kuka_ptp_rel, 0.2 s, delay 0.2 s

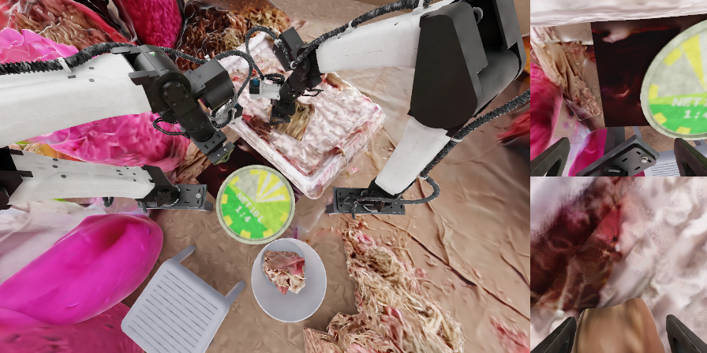R joints 39 111 73 -34 -19 -47, 291 -6 390, 2 44 -90, 100 -3 1, 80. L joints -49 72 52 -68 0 -5, 128 159 451, 1 -2 -100, -70 -71 1, 94. Camera -82 1 896, 27 2 -96, 3 -100 -2

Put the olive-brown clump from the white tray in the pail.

R: PTP_REL {A1 0.12, A2 -0.16, A3 -0.38, A4 0.43, A5 0.00, A6 0.01}
R: GRIP(60.8)
